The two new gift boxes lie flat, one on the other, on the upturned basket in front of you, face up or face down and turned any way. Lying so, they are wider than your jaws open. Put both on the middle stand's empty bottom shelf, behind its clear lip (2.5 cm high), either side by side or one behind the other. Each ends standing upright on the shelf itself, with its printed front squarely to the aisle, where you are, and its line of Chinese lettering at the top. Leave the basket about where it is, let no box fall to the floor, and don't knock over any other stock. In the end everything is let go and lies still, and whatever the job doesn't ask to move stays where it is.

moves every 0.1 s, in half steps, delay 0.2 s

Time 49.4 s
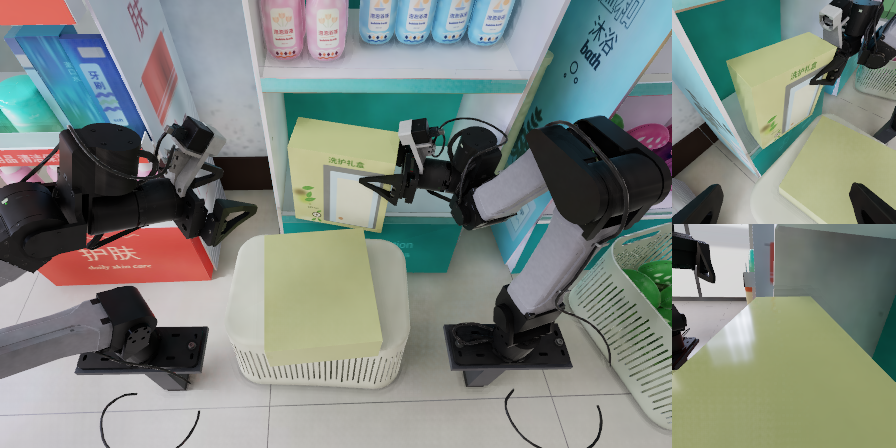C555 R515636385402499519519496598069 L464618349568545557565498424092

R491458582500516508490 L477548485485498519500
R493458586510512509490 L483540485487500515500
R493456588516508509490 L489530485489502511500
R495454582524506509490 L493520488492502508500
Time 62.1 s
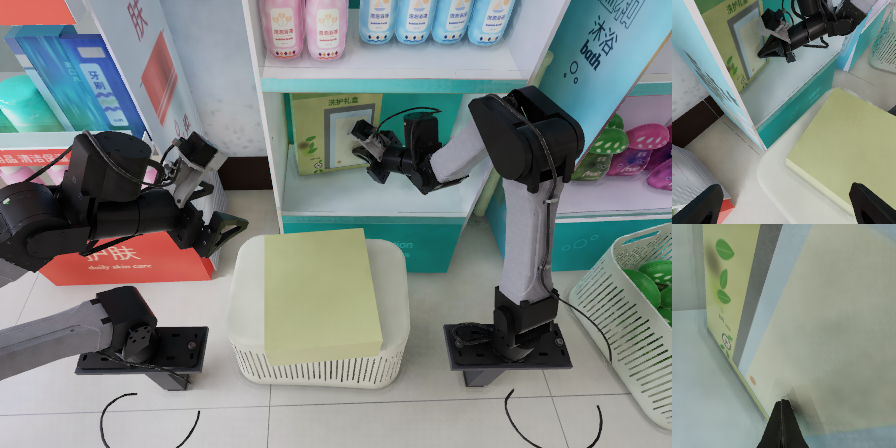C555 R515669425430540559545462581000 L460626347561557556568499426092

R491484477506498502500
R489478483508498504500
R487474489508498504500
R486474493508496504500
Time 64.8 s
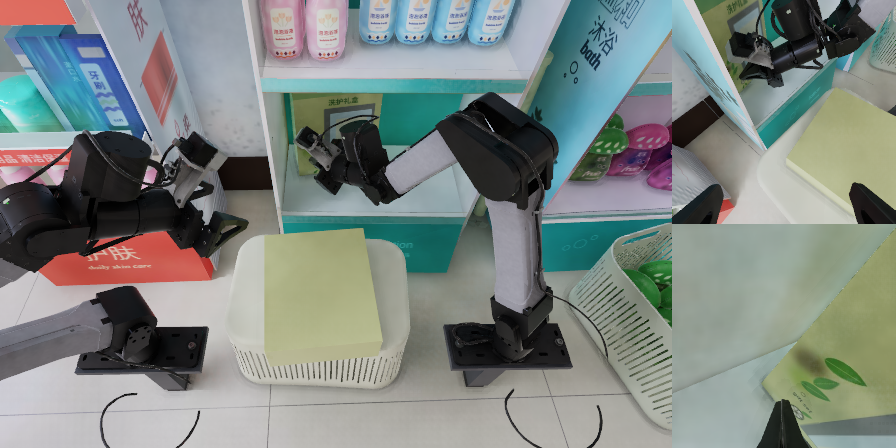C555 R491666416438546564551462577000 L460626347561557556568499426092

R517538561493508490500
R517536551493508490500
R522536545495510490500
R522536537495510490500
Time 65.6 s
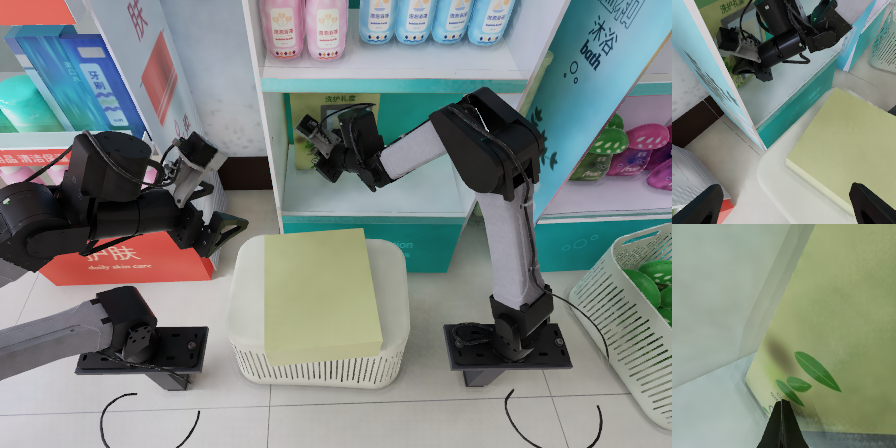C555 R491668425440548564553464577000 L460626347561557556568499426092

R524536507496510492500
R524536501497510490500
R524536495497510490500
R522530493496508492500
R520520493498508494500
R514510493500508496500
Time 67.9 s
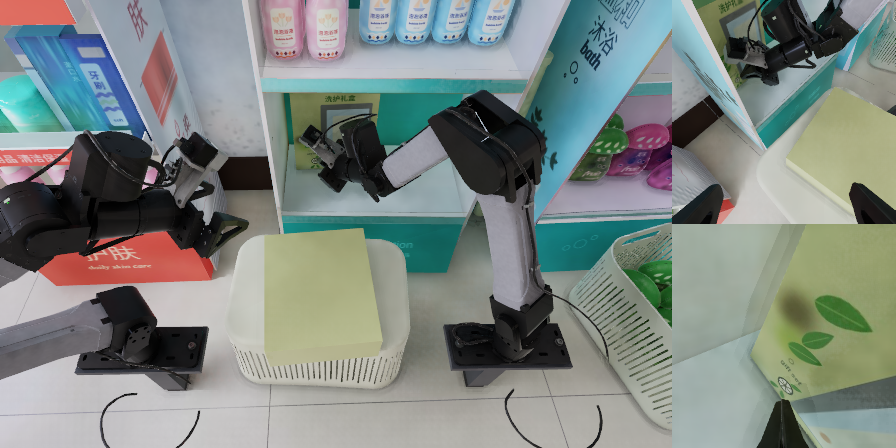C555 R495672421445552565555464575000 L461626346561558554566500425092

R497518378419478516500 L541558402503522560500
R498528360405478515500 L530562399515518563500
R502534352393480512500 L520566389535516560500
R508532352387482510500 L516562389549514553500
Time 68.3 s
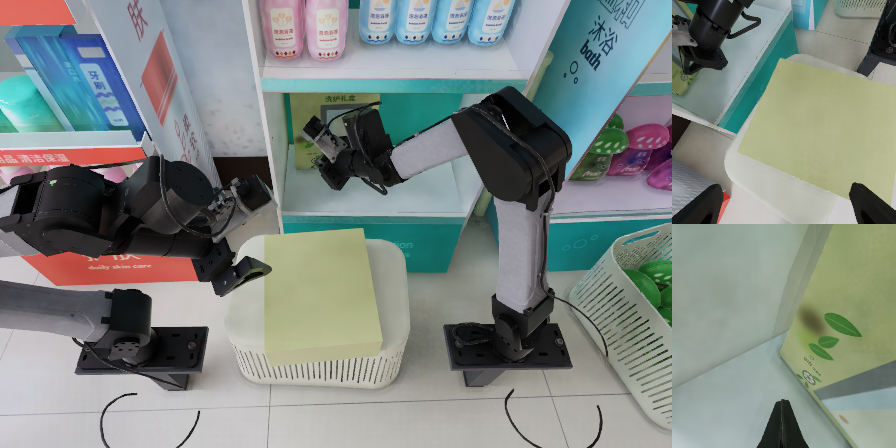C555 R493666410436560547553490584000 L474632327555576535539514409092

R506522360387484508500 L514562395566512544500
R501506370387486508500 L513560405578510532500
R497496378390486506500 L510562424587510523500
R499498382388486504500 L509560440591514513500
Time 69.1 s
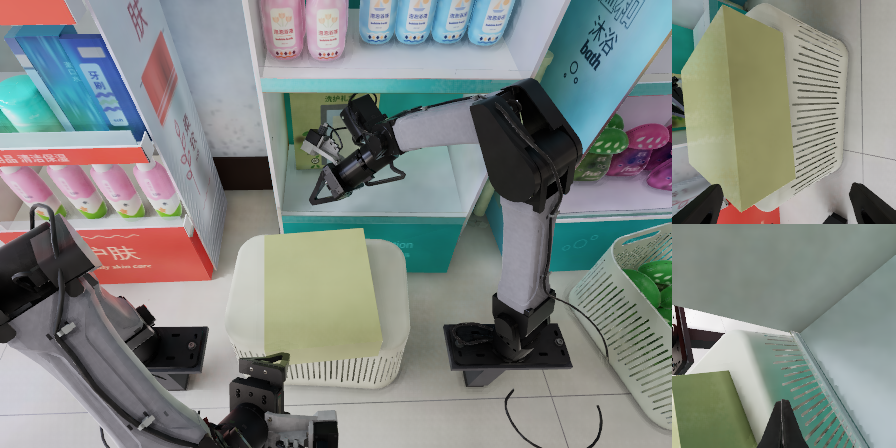C555 R492666380429567479542564564000 L484664288536560571497577437092

R506504420424492498500 L507578520570512506500
R504502434436494498500 L507562522560512505500
R505504448450496499500 L503534518548512505500
R504506460460496500500 L501516514542512506500
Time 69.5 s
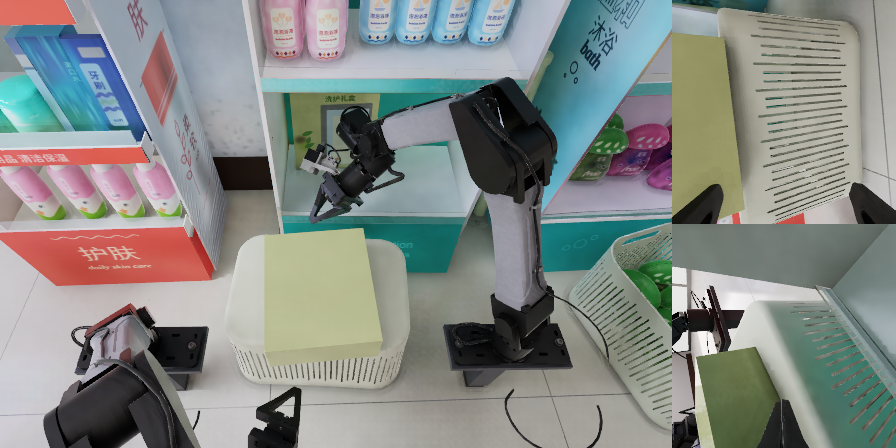C555 R492666371430559459541580544000 L486685288537538585492592462092

R504508470466498498500 L495490516534510508500
R501508474470498498500 L493474516530510510500
R501508476472498498500 L491466518528510510500
R501510476474498499500 L491466518527510512500
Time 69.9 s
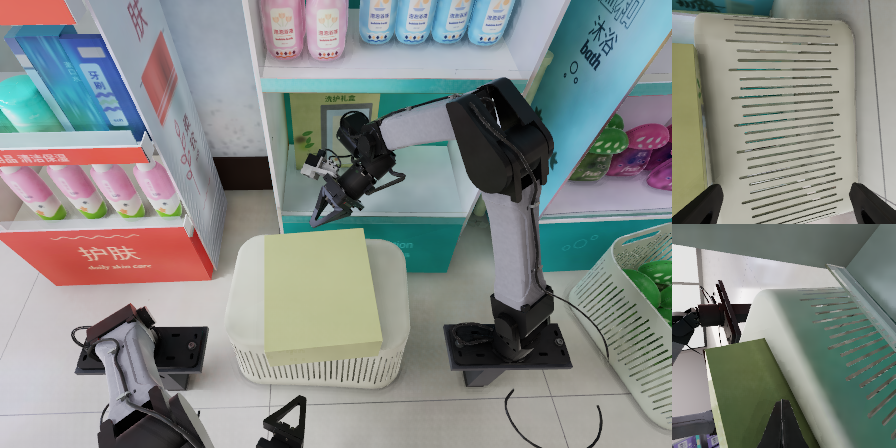C555 R492666369430556456541582540000 L487692287538532587494594468092

R503510478476498499500 L489466517527508512500
R505504480482498499500 L487466517527508512500
R503498488488498499500 L487470517525506513500
R502494494 L487476515523506513500
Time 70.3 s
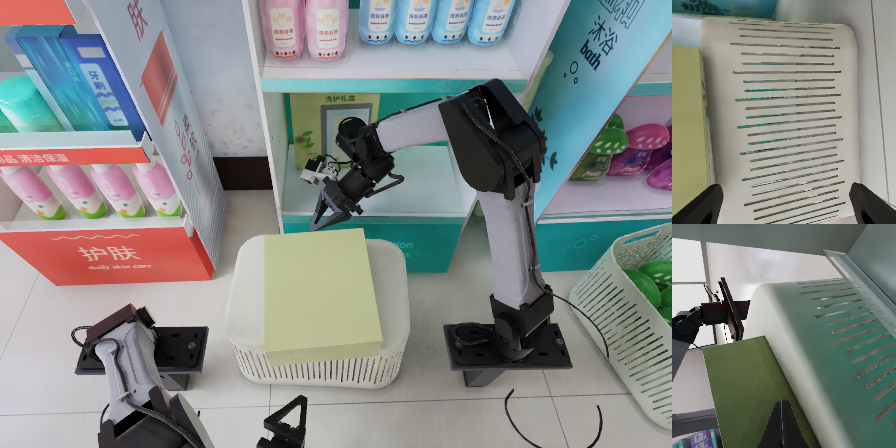C555 R492667368431553451541585533000 L487691288540530587494595469092

L487480513519504513500
L487484511513502511500
R500504498 L489488509510500509500
R500504500 L494494506506498504500
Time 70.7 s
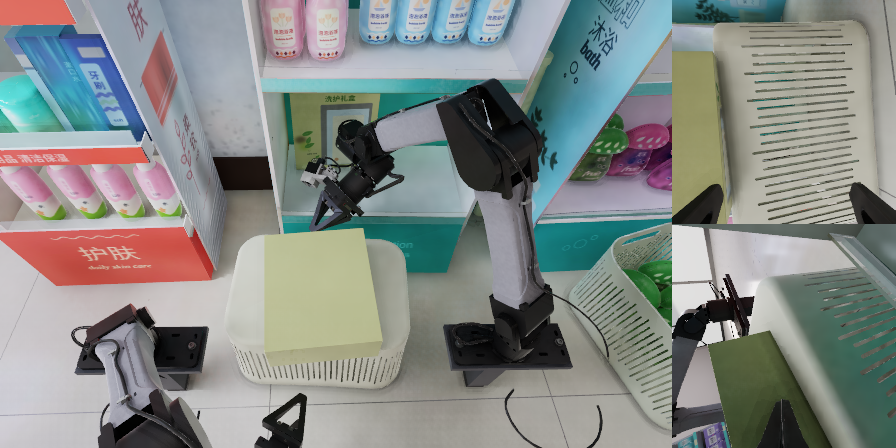C555 R492666366431550448541586529000 L487688289542525587491597477092

R500504500 L498496502
R502504502
R500504502
R500504502
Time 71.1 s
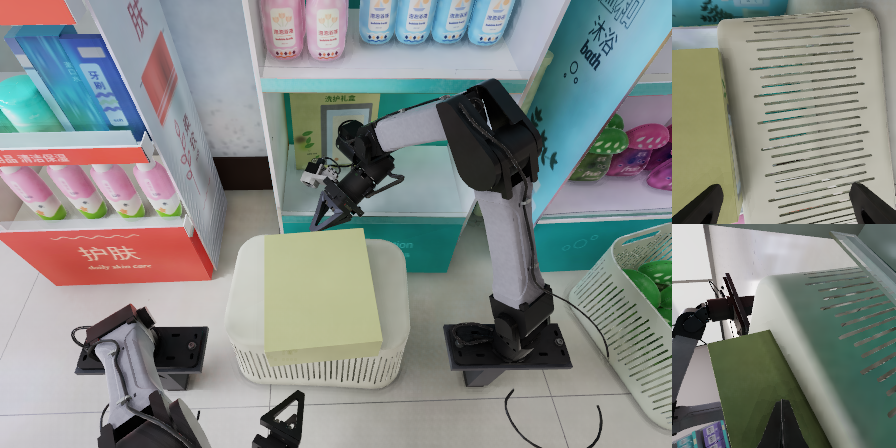C555 R492666366431550448541586529000 L486687290541522588488597481092

L502504498
L502504498
L502504498
hold
hold
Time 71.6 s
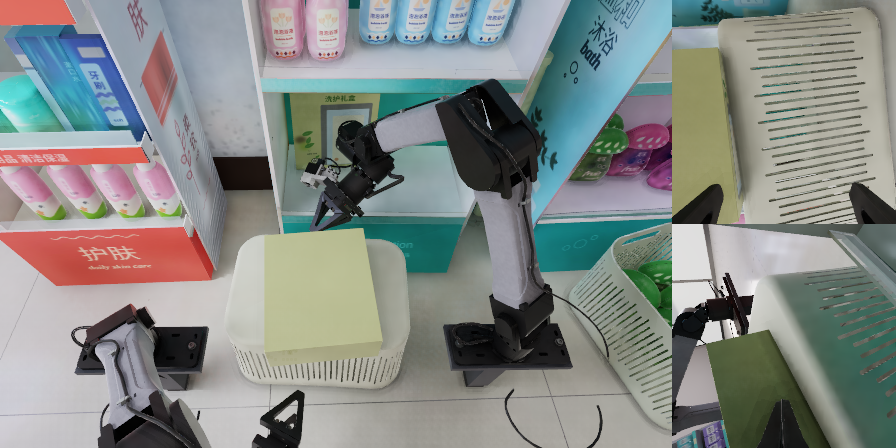C555 R493666366431550448541586529000 L486687290541522588488597481092

hold
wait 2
R503502482
R504502464
R509502446
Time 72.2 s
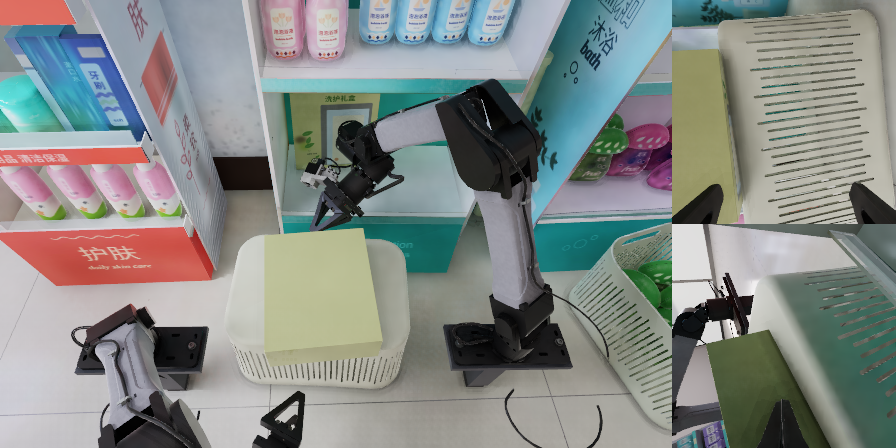C555 R492666366431550448541586530000 L486687289541522588488597481092

R506488436
R499472444508502504500
R499470442506502504500
R499474442
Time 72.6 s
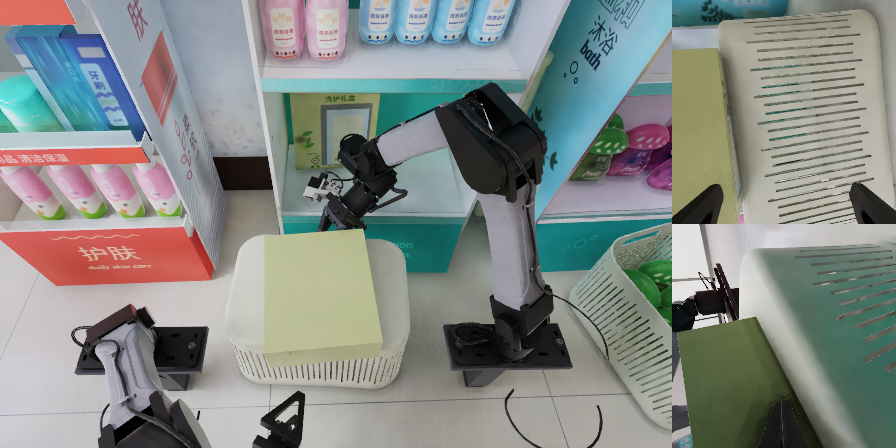C555 R494670359432552449542586530000 L486687289541522588488597481092

R499476450
R498476462
R500476470
R499474474
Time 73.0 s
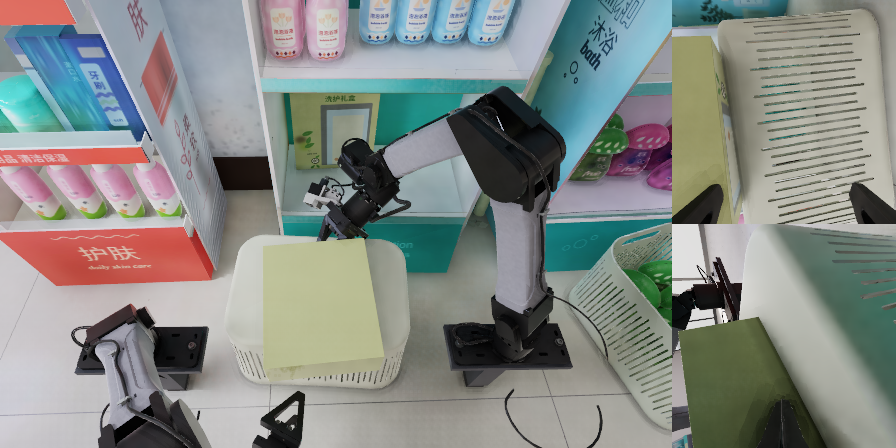C555 R494670354431552450542585532000 L486687290541523588488597481092

R501474478
R498454492
R498436506
R509402517505502510514
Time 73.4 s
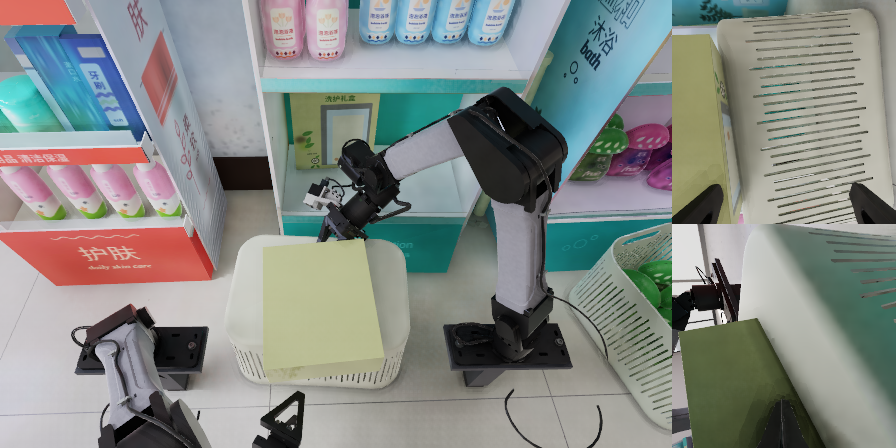C555 R494670354431553450542585532000 L486687289541523588488597480092

R523376523517504521508
R550368503532508534522
R569368486546508545515
R577402456550506541532
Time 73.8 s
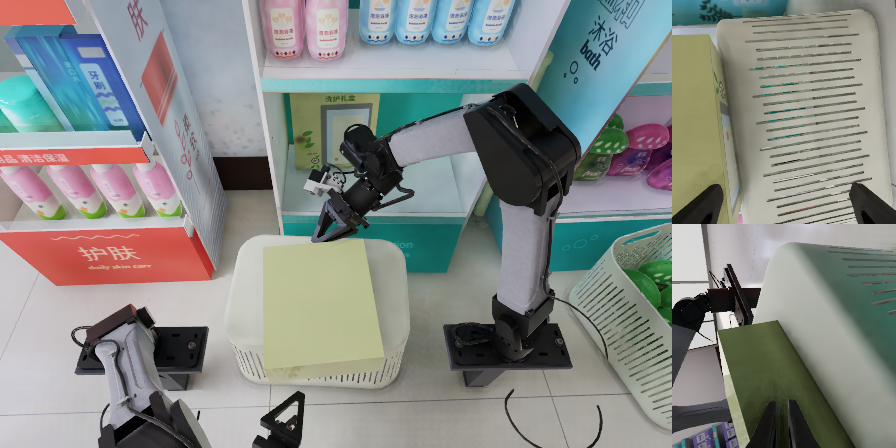C555 R495660358428552454540585535012 L486687289541523588488597480092

R569428452552504535523
R558446463557508521534
R556454473562512509522
R557454489570520494530
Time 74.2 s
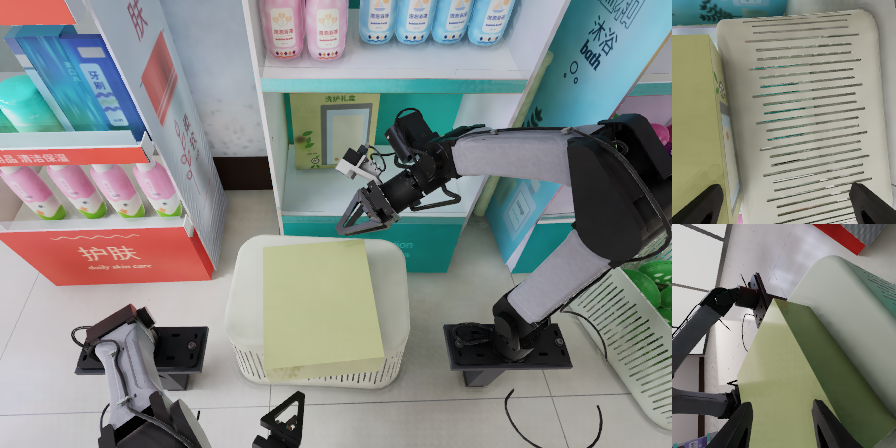C555 R509645350418548470527580553056 L486687289541523588488597480092

R562456497577528482519
R572460502578534472516
R580470500574538466506
R586480507568540466500
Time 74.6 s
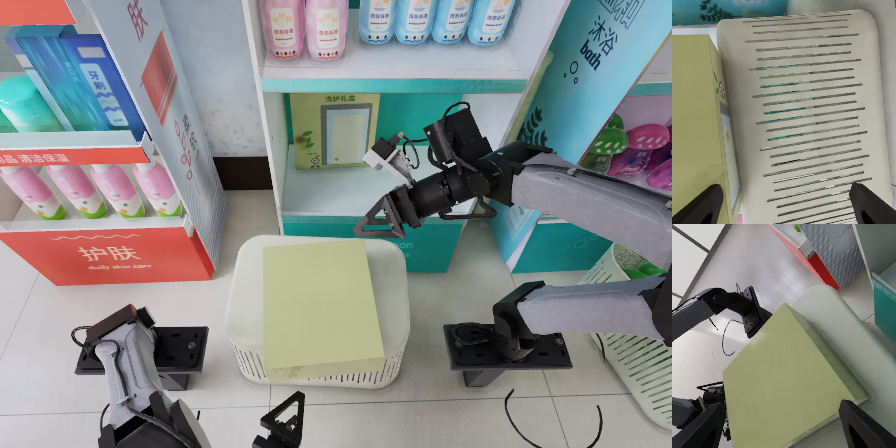C555 R515636348416554494533559574087 L486687289541523588488597480092

R587482513566542466500
R583482521558538471500
R577478522553536475500
R565478528545532482500
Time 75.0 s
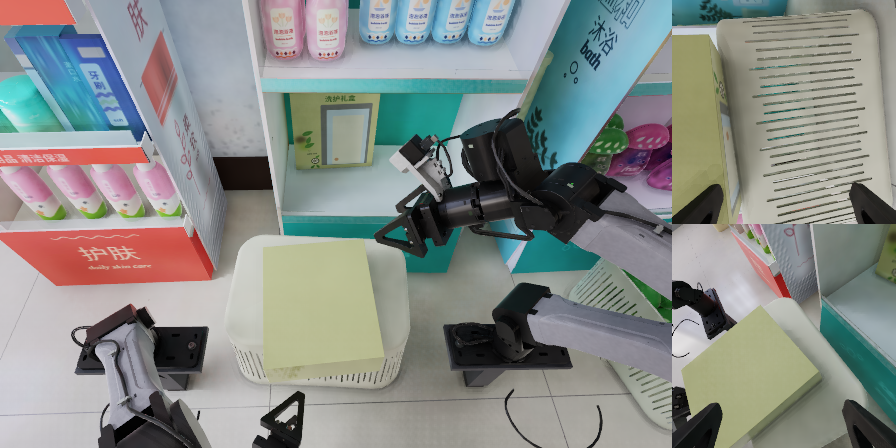C555 R526630345425561527549523584091 L486687289541523588488597480092

R553472523539526488500
R537476526528520494500
R525476523520516499500
R517474519518512503500
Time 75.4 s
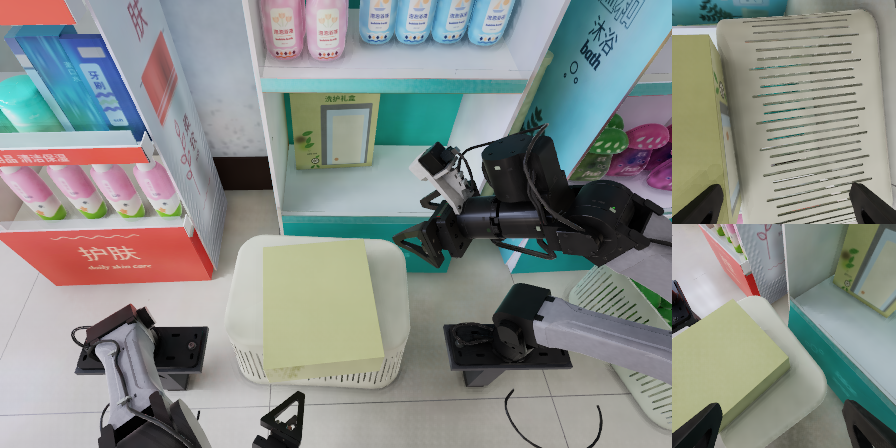C555 R533629346433561542557506582091 L486687289541523588488597480092

R511472515516510505500
R509472513514508507500
R507470510514506507500
R505474510512506507500
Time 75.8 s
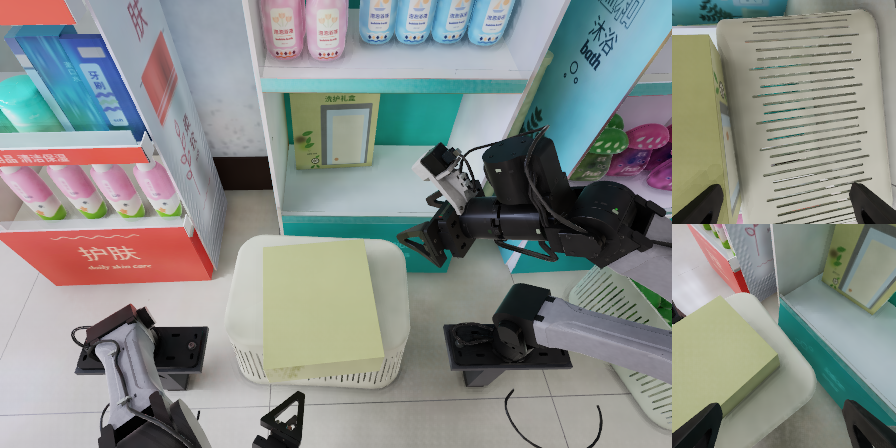C555 R535629348437562546560502580091 L486687289541523588488597480092

R504478508510504507500
R500484506506502504500
R496488504504500504500
R494490504
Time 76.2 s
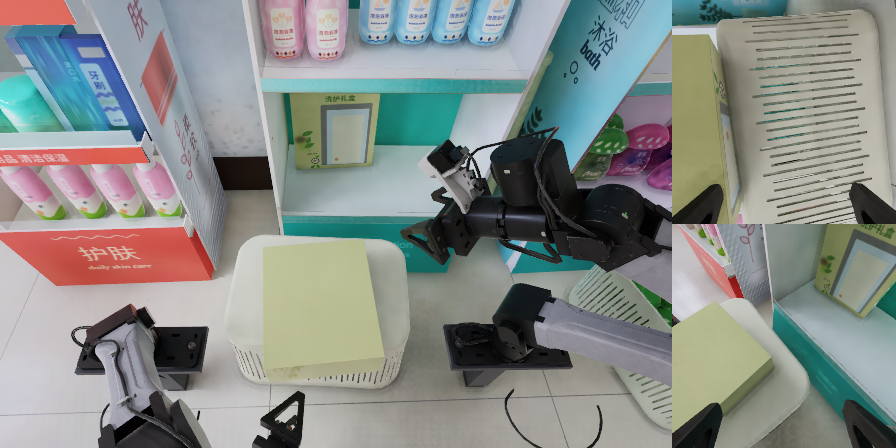C555 R536627349437559550562499579091 L486687289541523588488597480092

R496492504
R496494502
R496498500
hold
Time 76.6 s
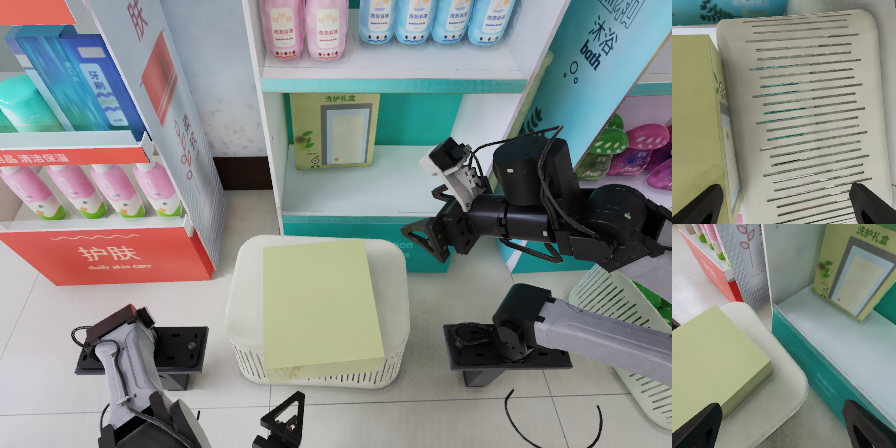C555 R536626349436558551562499579091 L486687289541523588488597480092

hold
hold
hold
L504480502
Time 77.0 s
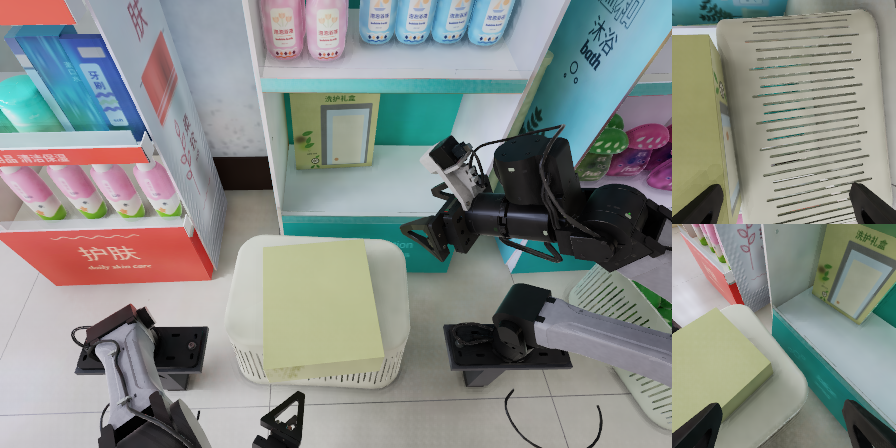C555 R536626349436557551562499579091 L486687289541523588488597480092

L508462504498502498500
L516428507496502494500
L524394509496504492500
L529376514499504490500
L527376520504504494500
L517404527512500501500
L508430531518496507500
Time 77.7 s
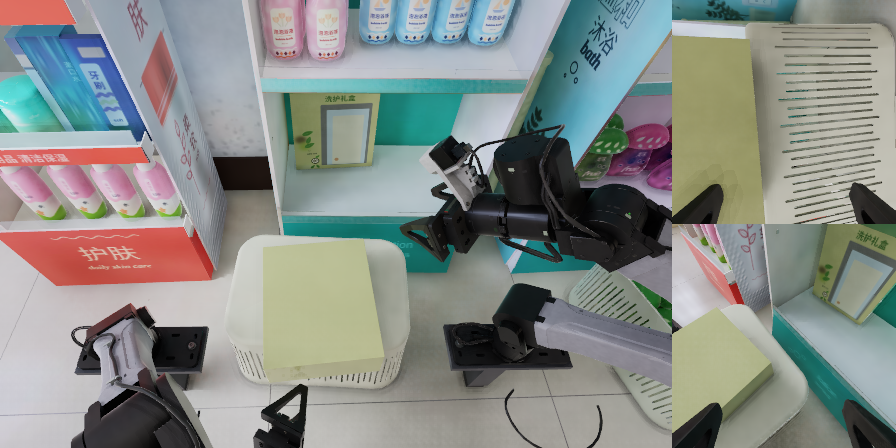C555 R536626349436557551562499579091 L489677290541525588494597475092

L506448528516498505500
L511458521510500503500
L513464517506504500500
L513468517506504498500
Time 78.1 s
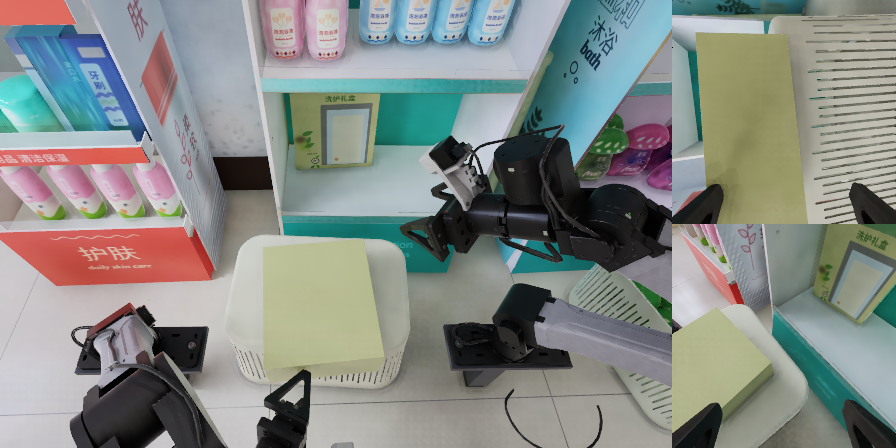C555 R536626349436557551562499579091 L489670294537522590493598479092

L518470529504506498500
L524470543504506500500
L527472558
L531474562
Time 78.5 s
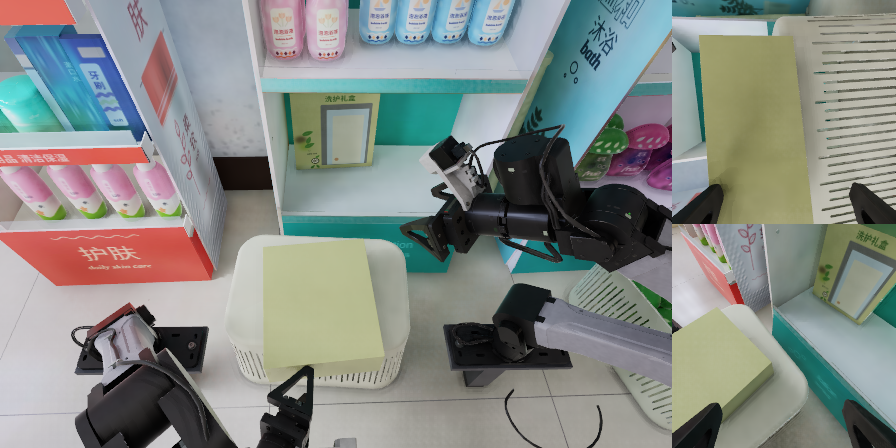C555 R536626349436557551562499579091 L491670295538520590492598481092

L527476548
L526478537500504496500
L522478529500506496500
L520478529500504496500
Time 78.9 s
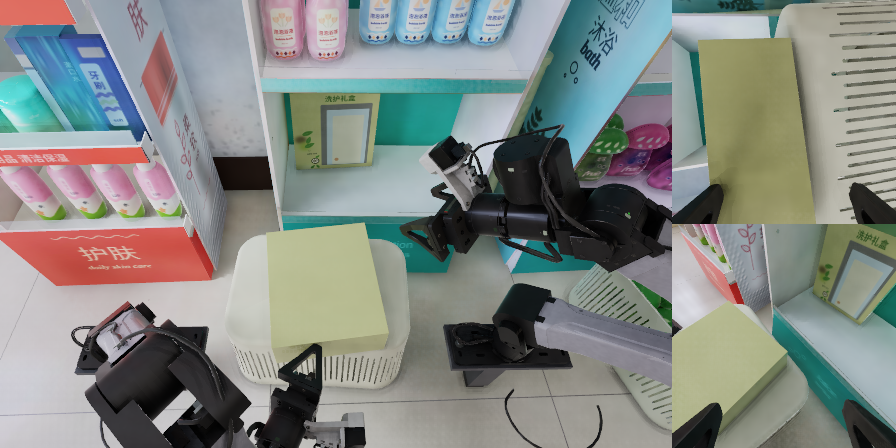C555 R536626349436557551562499579091 L494669304537520591491598482092

L517478527498502494500
L513476521498502494477
L509474515498502494477
L505470512498502494460
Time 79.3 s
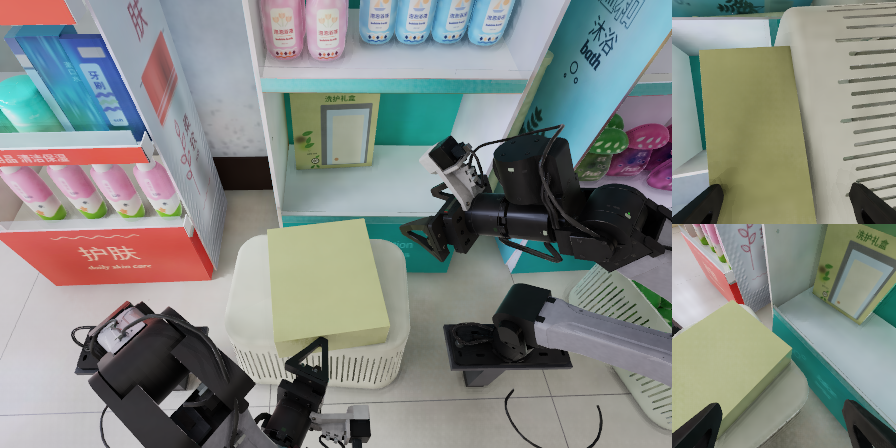C555 R536626349436557551562499579091 L495669306538520590491598482087

L506466508498502494460
L506462508498502494460
L506458504498504494463
L506462504500504496476
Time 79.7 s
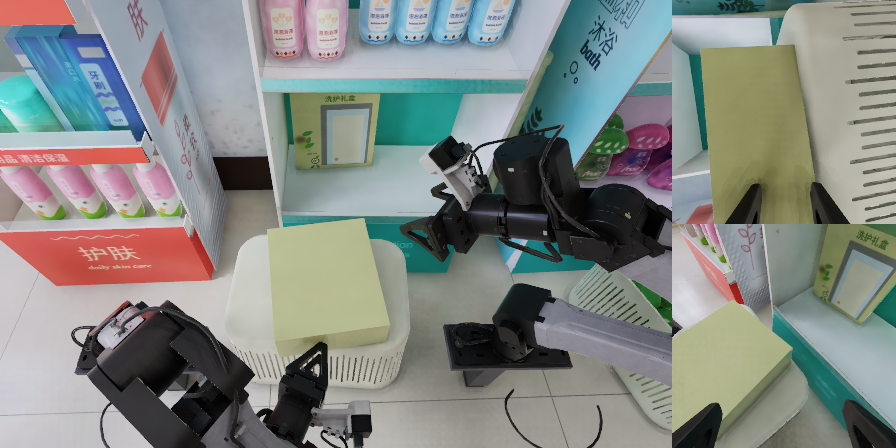C555 R536626349436557551562499579091 L496668307538520590491598482030

L504466506500504496495
L504472506
L502472506
L504472506
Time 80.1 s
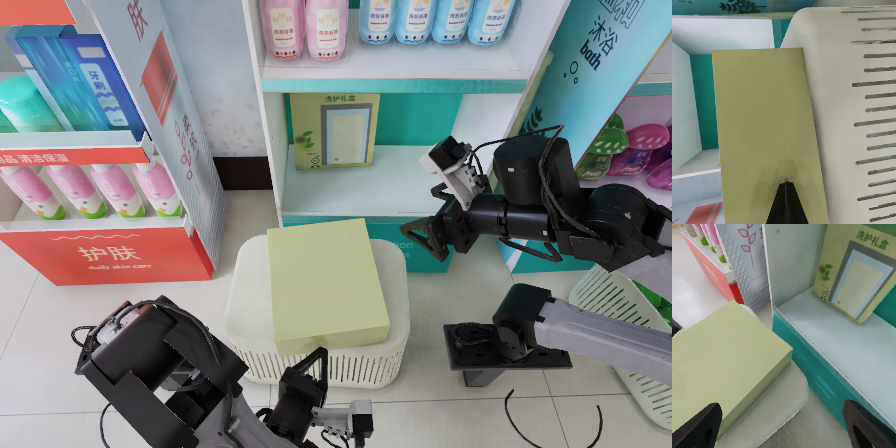C555 R536626349436557551562499579091 L496667307538521590491598481000

L504472506
L506476504
L506484502
L502494500
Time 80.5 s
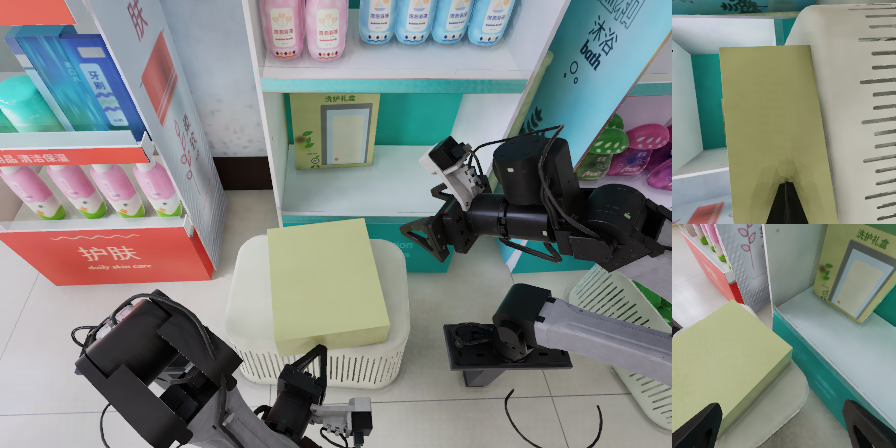C555 R536626349436557551562499579091 L496665307538521590492598481000

hold
hold
hold
hold
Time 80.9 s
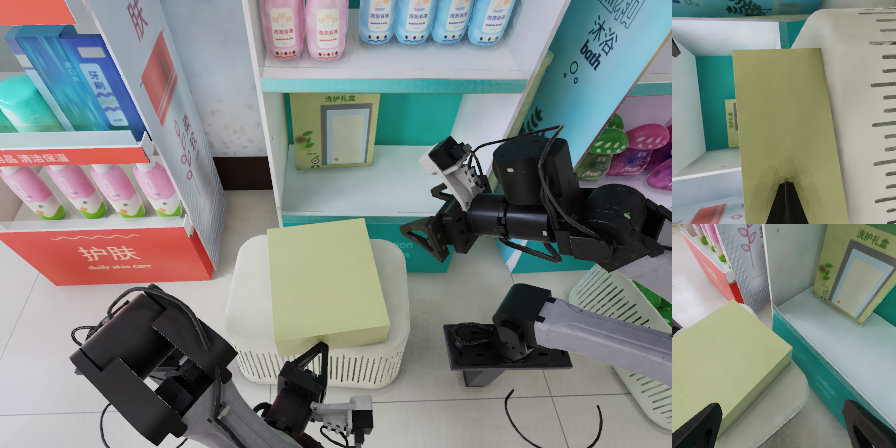C555 R536626349436557551562499579091 L496663308540520590492598481000

R485516511492496504500 L498502494500498500514
R471530520486492507500 L497502490500498500509
R448552537475482517478 L493502484500498500514
R427560544469470526478 L491502477500498500506
R417552546470460536465 L491506473500500502514
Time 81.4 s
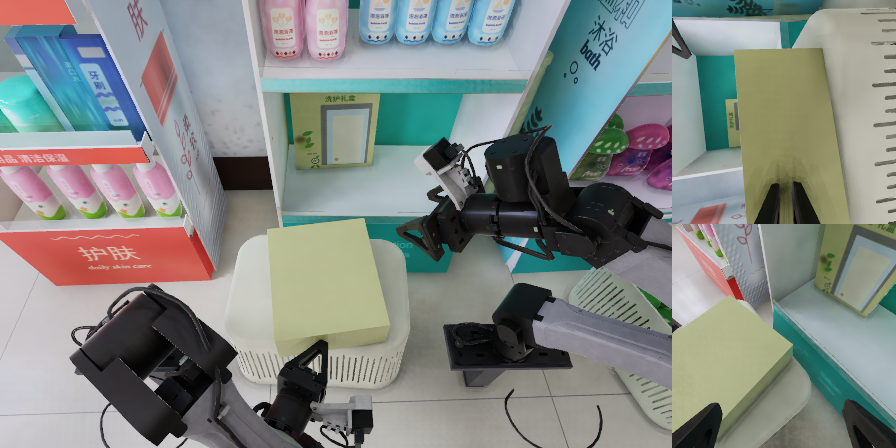C555 R534633352437562546563507578082 L496663308540520590493598482011

R410536539474454543476 L492510471502500502510
R410516535477456547466 L489516473502500504516
R414508535477458547478 L491520473502500504511
R410506541468464540471 L489520475502500506516
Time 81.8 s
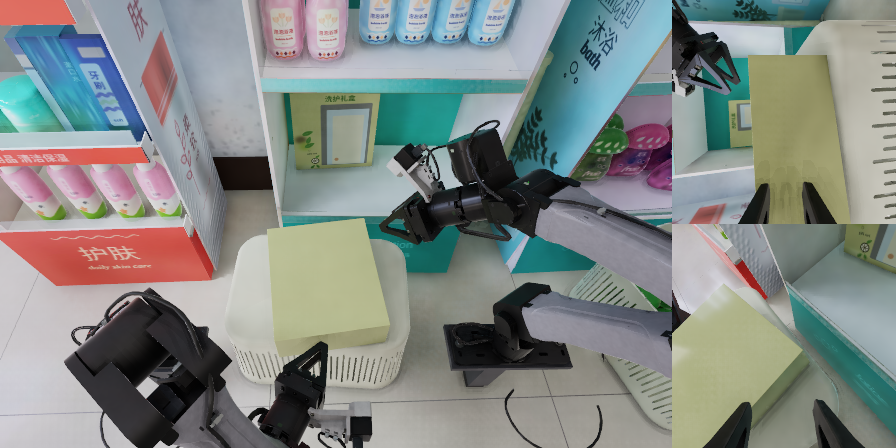C555 R525648359428565524554531578042 L496661305542519589495598481027

R403506551456466534482 L491520473504500506510
R391494560447470525484 L491520473504500506516
R390500562437476513494 L489522473504500504511
R398520538428480496500 L489520475504500504516
